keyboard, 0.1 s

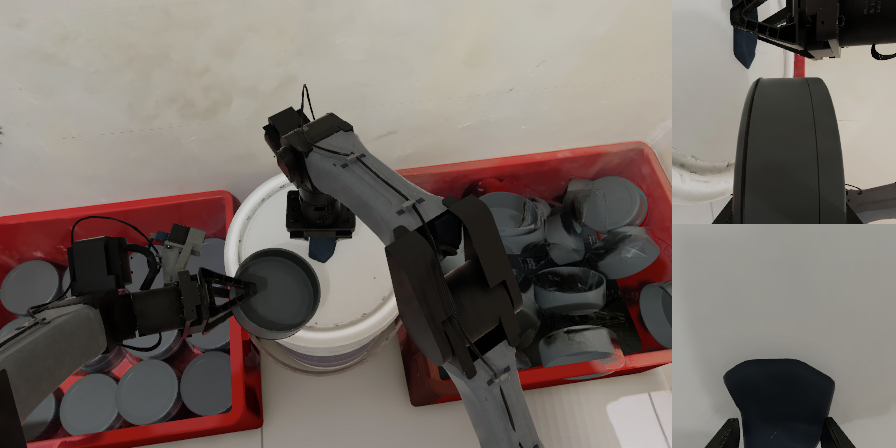R -23 705 326, 0 100 -1, 100 0 0, 47. L -126 631 201, 90 32 29, 33 -95 2, 43. Camera 718, 0 90 44, 100 0 0

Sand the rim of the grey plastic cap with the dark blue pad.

R> d8 r11 s4 i1 e3 j1 x43 L> x43
